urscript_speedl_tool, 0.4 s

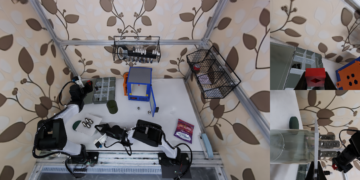R -280 786 304, -94 3 35, -2 -100 3, 4. L -365 663 604, 10 21 97, 87 -49 2, 28. Camera 895, -1 78 63, 100 2 0

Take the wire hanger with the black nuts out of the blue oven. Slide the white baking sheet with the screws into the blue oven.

speedl(in_tool([0.001, 0.009, 0.000, 0.05, 0.00, 0.00]), a=5) # right
rq_move(255) # right
speedl(in_tool([-0.011, -0.001, 0.000, -0.21, 0.00, 0.70]), a=5) # left
rq_move(255) # left
